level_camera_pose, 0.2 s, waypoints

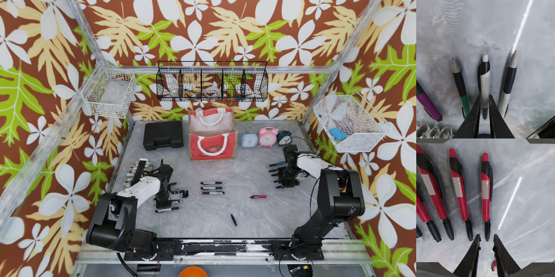R 377 871 393, 0 100 -2, 21 -2 -98, 24. L -204 888 305, 0 100 0, 15 0 -99, 10. Camera 901, 0 78 62, 100 0 0
R594718348500600498521498402024 L449722326500600500515500401010

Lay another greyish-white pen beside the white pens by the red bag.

R589708345500600499517499401025 L449719326500600500516500401002
